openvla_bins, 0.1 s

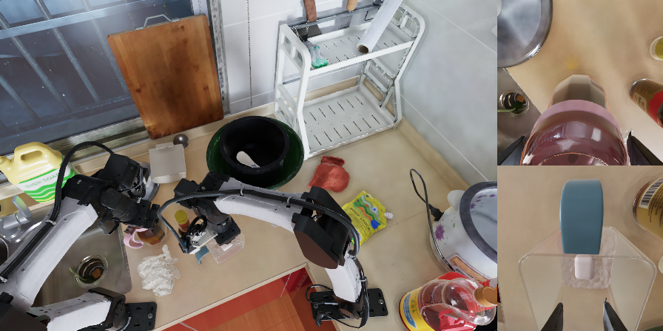R -67 198 820, 4 58 81, -56 -66 50, 32. L -292 140 793, 5 36 93, 98 14 -11, 83. Camera 875, -1 -55 -83

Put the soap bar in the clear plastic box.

126 123 123 129 127 131 86 128 128 128 128 128 128 254
